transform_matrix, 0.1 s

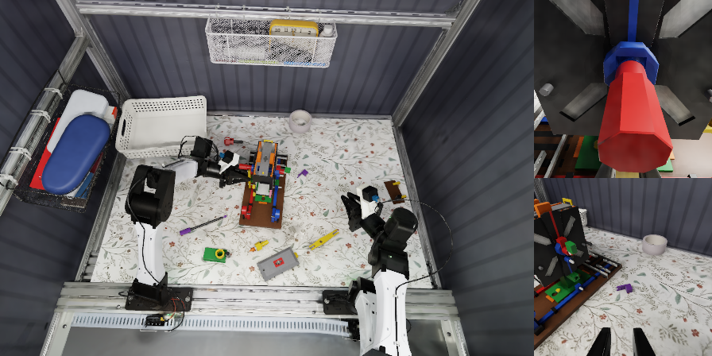R 270 -263 200, 84 48 -25, 49 -87 -1, 19. L 398 50 89, -11 -98 -16, -99 10 3, 19. Camera -100 -15 981, 48 -1 -88, 2 -100 2
right matrix: 0.219 0.489 0.845 0.270 0.112 -0.872 0.476 -0.263 0.969 -0.009 -0.246 0.200; gripper: 0.019
left matrix: 0.010 -0.994 -0.107 0.398 -0.160 0.104 -0.982 0.050 0.987 0.027 -0.158 0.089; gripper: 0.019

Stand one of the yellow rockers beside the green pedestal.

right matrix: 0.220 0.487 0.845 0.270 0.112 -0.873 0.474 -0.264 0.969 -0.010 -0.246 0.200; gripper: 0.017
left matrix: 0.011 -0.994 -0.110 0.397 -0.157 0.107 -0.982 0.049 0.988 0.028 -0.154 0.089; gripper: 0.034
